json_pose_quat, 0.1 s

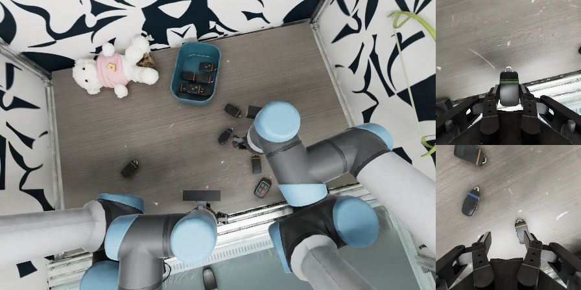R 249 -131 107, 0 0 -100, -41 -91 0, 54. L 85 60 94, 0 0 -100, -24 -97 0, 32. Camera 160 3 744, 20 -5 -98, -24 -97 0
{"right": {"position": [0.249, -0.131, 0.107], "rotation": [0.001, -0.978, 0.209, -0.002], "gripper": 0.054}, "left": {"position": [0.085, 0.060, 0.094], "rotation": [0.002, 0.992, -0.123, 0.000], "gripper": 0.032}}

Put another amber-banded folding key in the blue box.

{"right": {"position": [0.206, -0.152, 0.093], "rotation": [0.001, -0.995, 0.095, -0.001]}, "left": {"position": [0.012, 0.051, 0.091], "rotation": [0.003, 0.997, -0.080, 0.001], "gripper": 0.000}}
